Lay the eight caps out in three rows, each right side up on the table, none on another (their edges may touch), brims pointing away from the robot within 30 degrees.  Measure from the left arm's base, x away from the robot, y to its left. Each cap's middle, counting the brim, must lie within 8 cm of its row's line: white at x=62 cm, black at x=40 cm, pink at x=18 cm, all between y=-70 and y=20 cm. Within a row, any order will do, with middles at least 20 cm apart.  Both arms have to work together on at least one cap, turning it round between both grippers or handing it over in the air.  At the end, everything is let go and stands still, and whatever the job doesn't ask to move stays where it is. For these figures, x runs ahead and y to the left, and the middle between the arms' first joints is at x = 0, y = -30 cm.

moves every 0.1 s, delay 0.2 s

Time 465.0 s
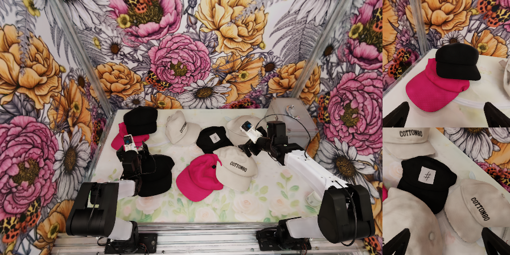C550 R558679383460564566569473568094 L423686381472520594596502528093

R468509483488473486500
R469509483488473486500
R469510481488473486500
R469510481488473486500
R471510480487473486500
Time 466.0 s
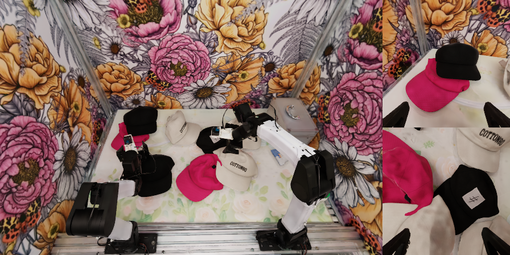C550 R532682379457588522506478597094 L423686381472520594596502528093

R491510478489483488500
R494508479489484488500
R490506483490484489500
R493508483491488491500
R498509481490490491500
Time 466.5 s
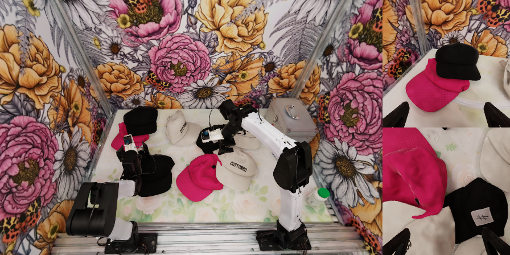C550 R523683377466594507481486597094 L423686381472520594596502528093

R499506483491491492500
R496504486492491492500
R495506484491490492500
R496507483491490492500
R498507483491491492500
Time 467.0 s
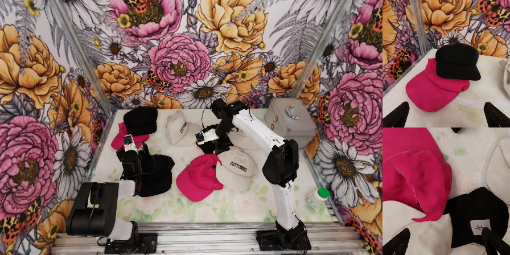C550 R519684376471596500470491595094 L423686381472520594596502528093

R501507483491493493500
R503505484492495494500
R505505485493497495500
R505504487494497496500
R504505488494498496500
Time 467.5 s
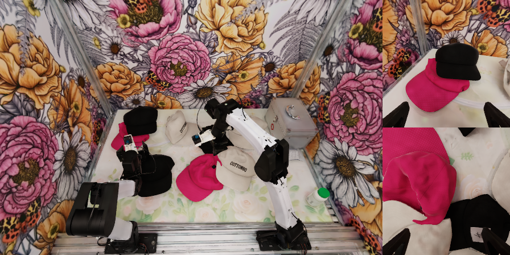C550 R516685375476597495462495593094 L423686381472520594596502528093

R504504489495498497500
R503504490495498497500
R502503493497499498500
R501503496
R500501498
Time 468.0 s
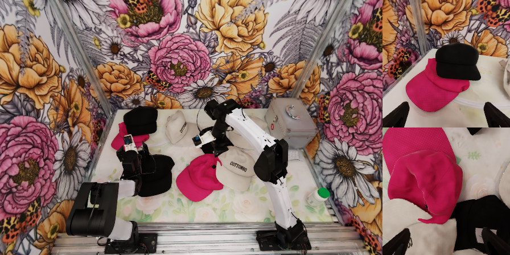C550 R517685373478597491461500592094 L423686381472520594596502528093

hold
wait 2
R498512497
R496522495499500501500
R493529494
R488521498504501506500
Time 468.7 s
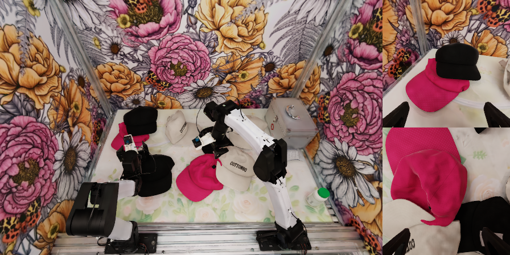C550 R518689371481597487460504592094 L423686381472520594596502528093

R485513503507501508500
R484505506508502509500
R485496508508502509500
R486496506506502507500
R487494505506502507500
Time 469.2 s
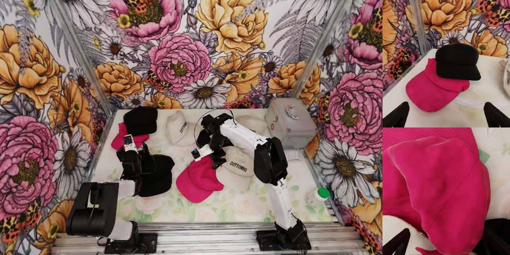C550 R517705367484597483459509591094 L423686381472520594596502528093

R489494504505502506500
R491495503504502506500
R491493504504503506500
R491493503504502505500
R491493503503502505500
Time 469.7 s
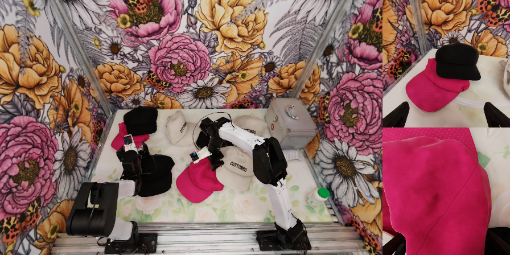C550 R515709367482597485459506591094 L423686381472520594596502528093

R491493502503502505500
R492493503503502505500
R494492502502502505500
R494490503503502505492
R494489502502502504492
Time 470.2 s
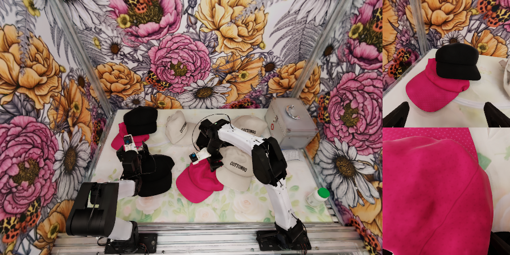C550 R514711367481597486459505591094 L423686381472520594596502528093

R495489502502502504484
R495489502502502504484
R495489502502502504484
R495489502502501504492
R496491501502501503492
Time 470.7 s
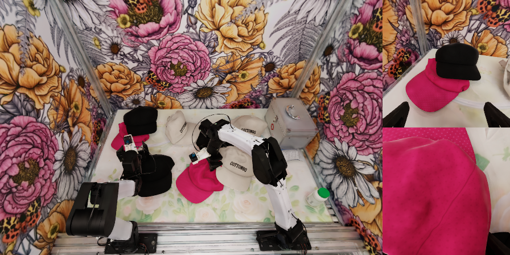C550 R514711368480597487460504591087 L423686381472520594596502528093

R498494500501500502492
R499498499
hold
R500502499
hold
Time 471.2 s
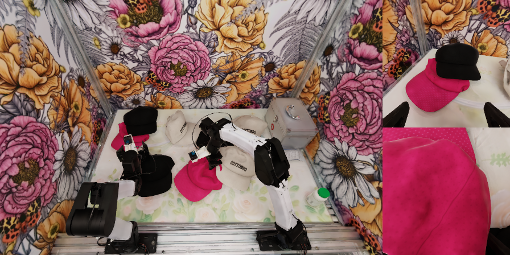C550 R513708368477597489460501592087 L423686381472520594596502528093

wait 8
R493500493
R484498487
R480497475
R481495467
R485493463
R485487465502504501490
R488470479504504502490
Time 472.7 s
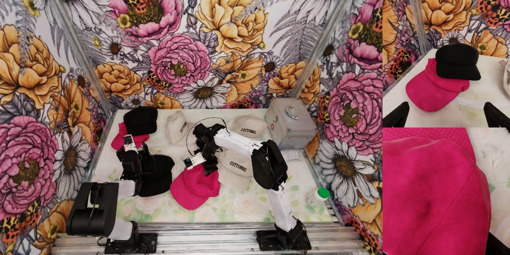C550 R507709358479597486457504590087 L423686381472520594596502528093

R491456490504504502490
R501444502503507501490
R509436508503508500490
R525446512502513499490
R540460514500517497490
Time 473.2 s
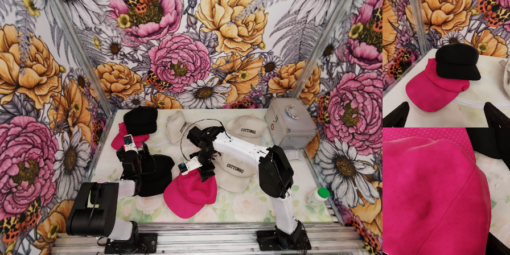C550 R502698349477596487458502591087 L423686381472520594596502528093

R549472516499520496490
R550478517500521496490
R548480514500521496490
R545482512500520496490
R546481512501520497490
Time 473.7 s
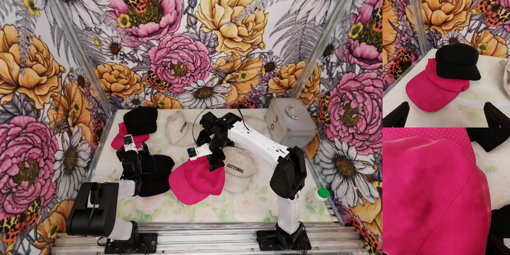C550 R514683355474596492476502597087 L423686381472520594596502528093

R547482510501521497490
R545483508501520497490
R545482506501521497490
R546483505501521497490
R544486503500520497490
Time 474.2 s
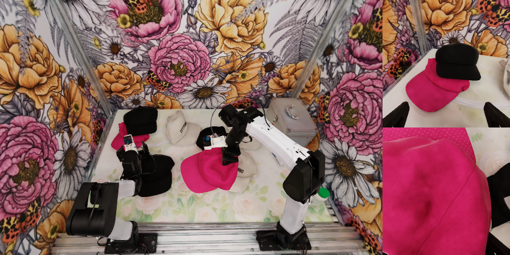C550 R530676358474597498500502600087 L423686381472520594596502528093

R546488501500521497490
R547490499500522497490
R541493498500520496490
R542492497501521496490
R543493496501522497490
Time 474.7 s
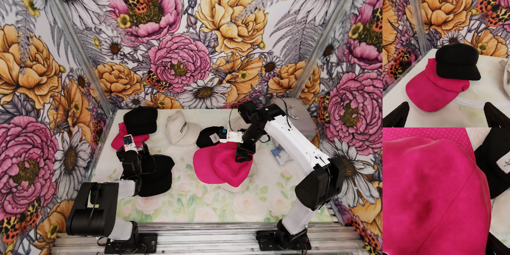C550 R546671359475597503525503597087 L423686381472520594596502528093

R539495496501519497490
R541494494501521497490
R542494492501523497490
R535497493501519497490
R538496491501521497490
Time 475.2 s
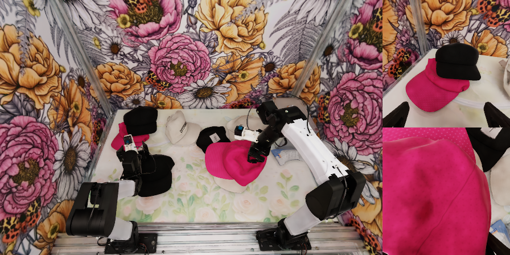C550 R560669356477597509547503588087 L423686381472520594596502528093

R539497488501523497490
R532499490500519497490
R535498488501521497490
R536499486501523497490
R540501480500527497490
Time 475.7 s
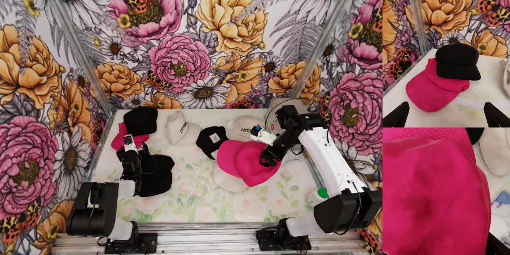C550 R573668351481597514567503574087 L423686381472520594596502528093

R543500478501529497490
R539502476501529497490
R537504475500529497490
R534506474500529497490
R532506474500529497490
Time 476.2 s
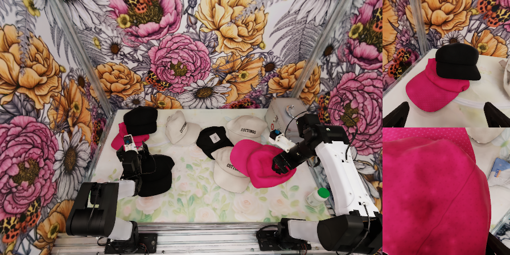C550 R586668341486597519587503549087 L423686381472520594596502528093

R530507473500529497490
R528508473500529497490
R526509472500530497490
R524510473500530497490
R522511473500530497490
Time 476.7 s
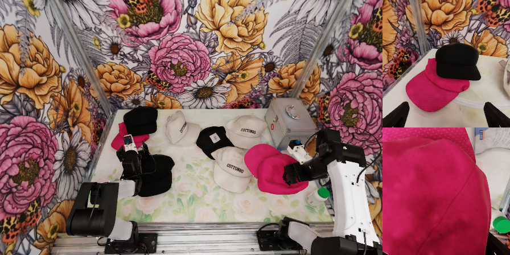C550 R596671329494597523599503515087 L423686381472520594596502528093

R521513473500530497490
R518524479499524497490
R515534486499518497490
R513541492500513497490
R514529500502510496490
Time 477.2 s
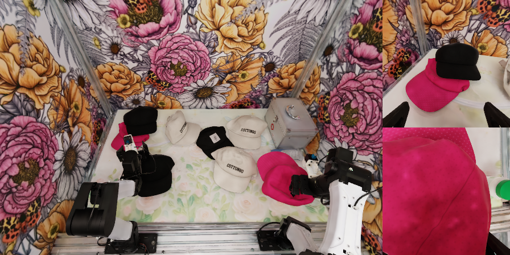C550 R601678317501597523598503482087 L423686381472520594596502528093

R516526503503509494490
R516524505504508494490
R516528503503509494490
R515524503503508494490
R515513506503506494490
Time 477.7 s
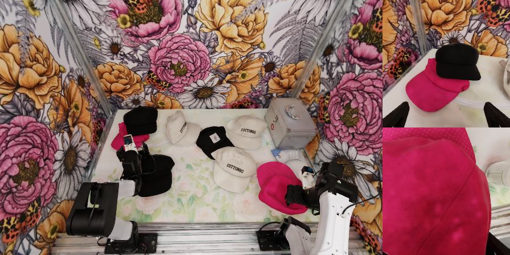C550 R601692313501598521596504473087 L423686381472520594596502528093

R515509507503505494490
R515509507503504494490
R513511505502504495490
R512510504502504495490
R512507505502503494490
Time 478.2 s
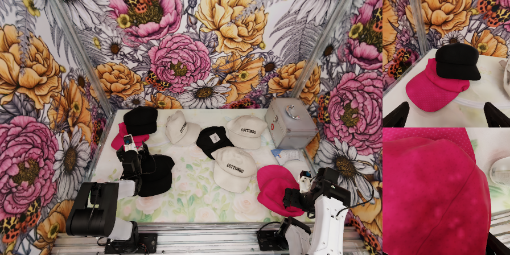C550 R602699313503598522595504470087 L423686381472520594596502528093

R512507505502503494490
R512507505502503495490
R512506504502504495490
R512503504502503495490
R511500504502503495490
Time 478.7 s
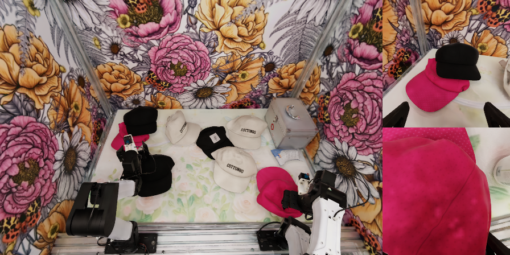C550 R602703313503598522595504470087 L423686381472520594596502528093

R511499504502503495490
R511499504501503495490
R510499503501503496490
R510499503501503496490
R509499503501502496490
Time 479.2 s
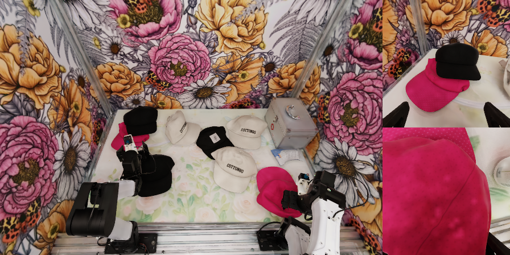C550 R602704314504597523595503469087 L423686381472520594596502528093

R507500502500502497490
R504500501
hold
hold
hold
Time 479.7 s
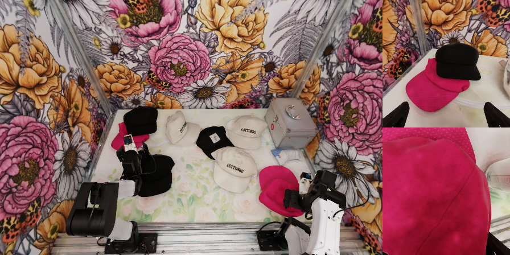C550 R605704314508597524594500467087 L423686381472520594596502528093

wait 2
R499505500500499501504
R499509500
R498511500
R499510501
R500507502
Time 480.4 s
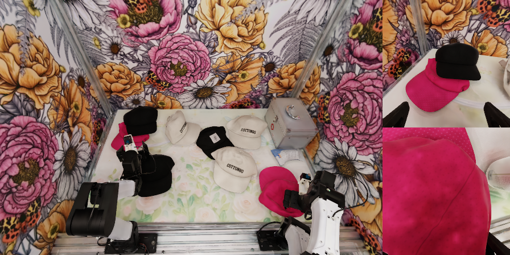C550 R605705314508597522594500466087 L423686381472520594596502528093

R500506502
R499507502
R499508502
R499505502
R500502501
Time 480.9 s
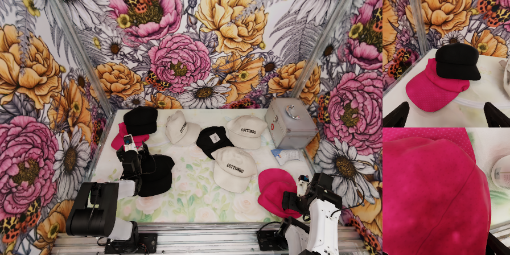C550 R604709314508597522594500466087 L423686381472520594596502528093

R500501500500499500514
R500501500500499500507
R500501500500499500505
R499502499
R499502499
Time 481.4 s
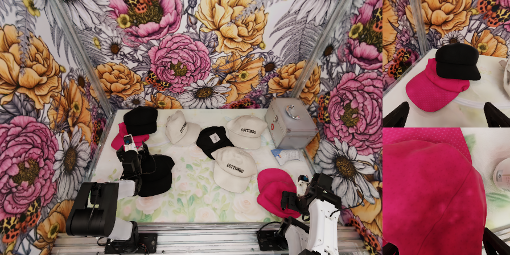C550 R605709315508597523594501467092 L423686381472520594596502528093

hold
hold
hold
hold
hold
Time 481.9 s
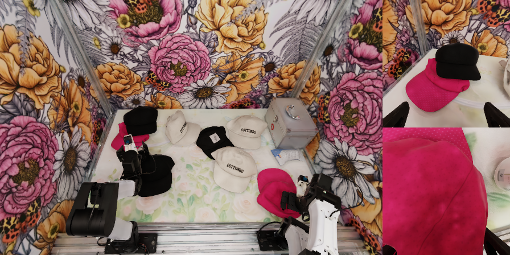C550 R604710314508597523594501467092 L423686381472520594596502528093

R499487497 L495496500502498492500
R498475494 L489492500503497484500
R496461492 L485493500504495478492
R495452491 L484493502506495476492
R493463489 L491495504505497480484
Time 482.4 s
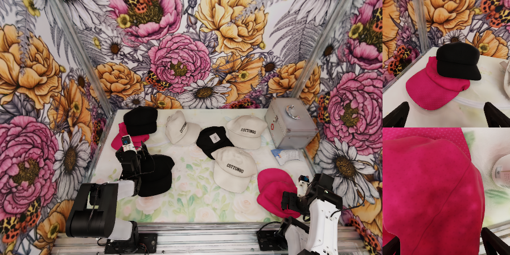C550 R605707313508597523594500467092 L421687381471522593595495531092

R493464492499499501500 L492500504505498480484
R494463497 L491502505505498479489
R496464501 L490501505505498481500
R500474515502500500500 L491503505505498481500
R501487526503500499500 L493503506505498482500
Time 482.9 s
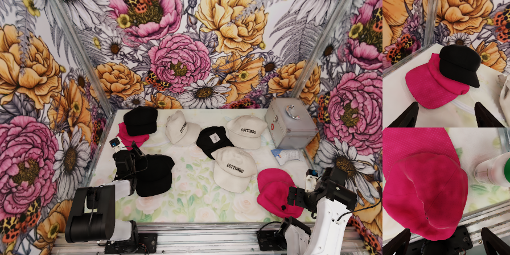C550 R605691313510596525594499467092 L416687380470524592589471536070

R504491537505502498500 L492504506506498481500
R508490535506504496500 L493500506505498485500
R508487540509506495492 L493499506506498485500
R505485544511506495492 L492498506507498485500
R502484551513505496484 L490501506507497483500
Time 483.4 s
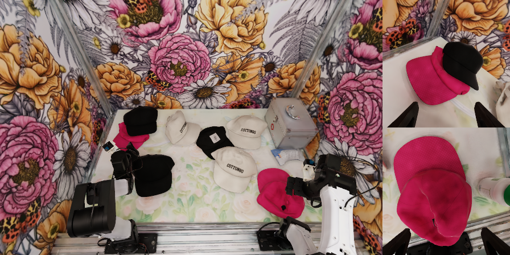C550 R604688322508596526596500471091 L412691380471528592579453539070

R503485542512505496485 L492499505506498486500
R499485542513506497490 L493498506506498486500
R494484544513506498500 L493499506507498486500
R490483550515505499500 L490502506507497484500
R493484543513505499500 L492500505506498487500
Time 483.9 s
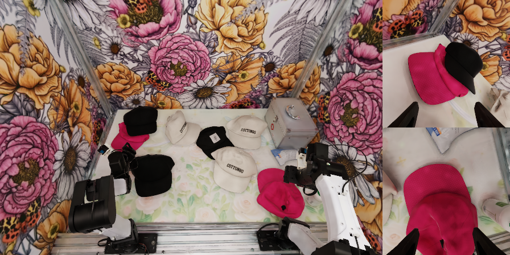C550 R602687336510594533596500470071 L409694380472529592569439540070

R490484541514506500500 L492498505507498486500
R485483542514505500500 L492498506507498485500
R479483547515505501500 L490502506507497484500
R484484539513505501500 L492501506506498487500
R482483538514506502500 L492498506506498487500
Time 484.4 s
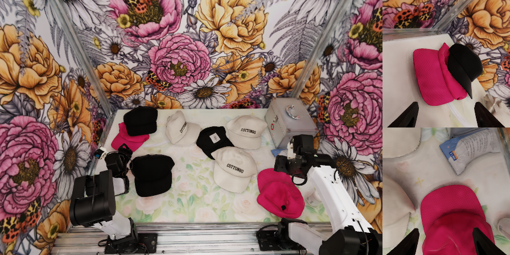C550 R596687349509591541596504471071 L406697380473531591555427541070

R478482538515506503500 L491497506507498486500
R471482542516505504500 L489499507507497484500
R477483536514505504500 L491499506506498487500
R475482534514505505500 L492499506506498486500
R471481533514505506500 L491498507507498486500
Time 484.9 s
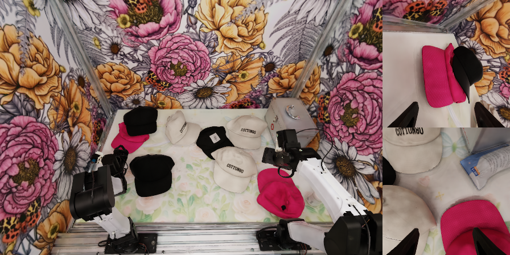C550 R586687360506587549595510471071 L403701380474532591540418540070

R463481535515504507500 L489501507507498484500
R471482530513504506500 L492500506506498487500
R470481528513505507500 L492499506507498487500
R467481527514505508500 L492498507507498486500
R459481529515504510500 L489501506507497484500
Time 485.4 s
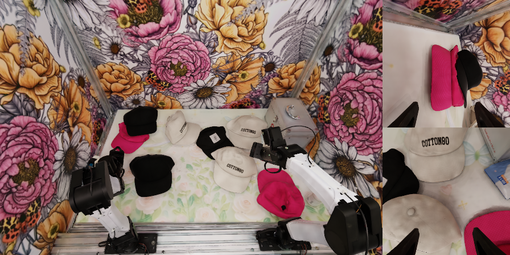C550 R574687368501583556594518473071 L400703380476533591523411539070

R467482525513504508500 L490500506506498487500
R467482523512505509500 L491500506506498487500
R463481521512505510500 L491500506507498486500
R454480520513504512500 L489502506507498484500
R463481518512504511500 L491501505506498487500
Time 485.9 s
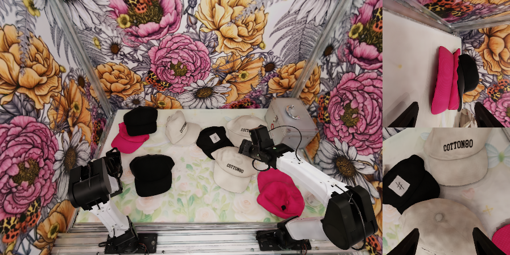C550 R561686373494578562593527474071 L397706381478533592507407536070

R464481516511504511500 L494497505505499492500
R462480514511504512500 L498494505504500496500
R453481512511503514500 L498493505504501498500
R461482511510503512500 L497494505503501499500
R462484510510504513500 L497494505503501500500
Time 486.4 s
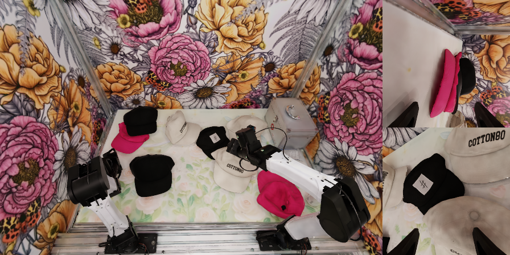C550 R546686375486573567590538478071 L395708381479533592494406533070

R460485508510504514500 L497496504
R453488505510503515500 L499499502
R462490505508503513500
R465493502507504513500
R464496499507504514500
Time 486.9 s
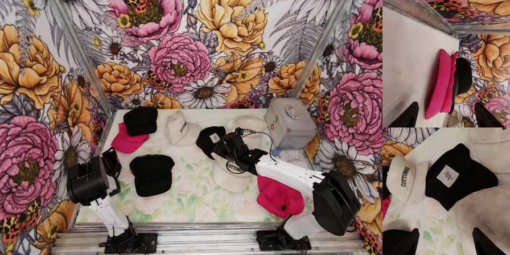C550 R530686374476567570585550482071 L394706382480531593494405530070

R457499494507503515500
R465500495505503513500
R467499494505503513500
R466497493505503515500
R459500487505502516500
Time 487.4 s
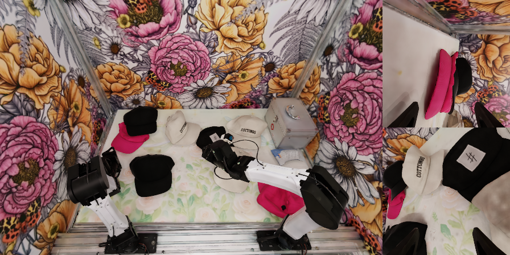C550 R516689371467561572578560485071 L394706382480531593494405530070

R467500490504502514500
R468499489503503514500
R468497487503503516500
R462499482503502517500
R469500485502502514500
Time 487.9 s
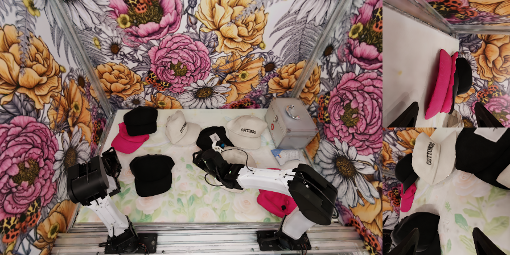C550 R503692365458555572570570487071 L394706382480531593494405530070

R471500484501502515500
R471498483501502516500
R466500476501501517500
R471500480501501515500
R474499480500502515500
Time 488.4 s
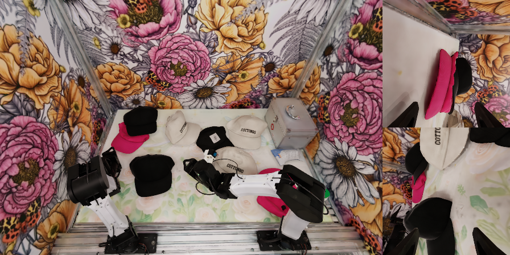C550 R491696356449550570560579488071 L394706382480531593494405530070

R474498478499502517500
R470500472499501518500
R475500477499501515500
R477500476498501515500
R478498475497501516500
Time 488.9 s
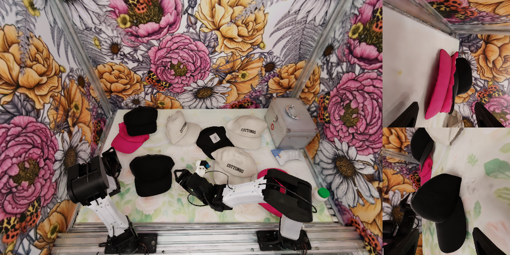C550 R480700345439544566550586488071 L394706382480531593494405530070

R476500469497501517500
R480501473497500515500
R485503478497501514500
R489502484498502513500
R489503485498503512500
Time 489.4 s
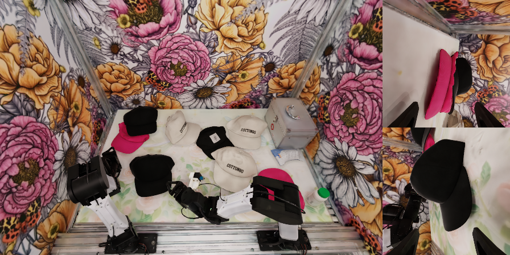C550 R472703333431539562539591486071 L394706382480531593494405530070

R490503484498502510500
R492501488498502509500
R494499491499502508500
R495499493499502508500
R495501492499502507500
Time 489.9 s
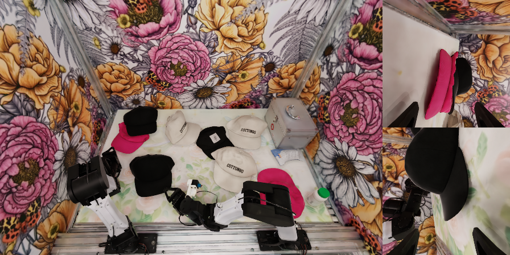C550 R469706327428535560531593483071 L394706382480531593494405530070

R495502491499502506500
R495501491499502506500
R496500493499502505500
R497498496499502505500
R498497498500502504500
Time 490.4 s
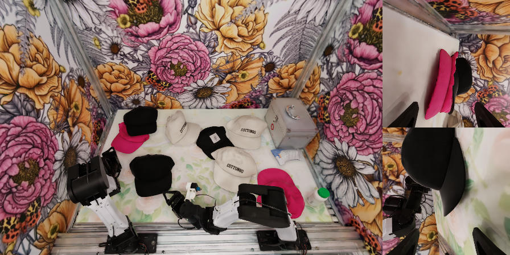C550 R467708325426533559528594482071 L394706382480531593494405530070

R498497499500502504500
R499498499500502503500
R499498498500502503500
R499499498
R499499498
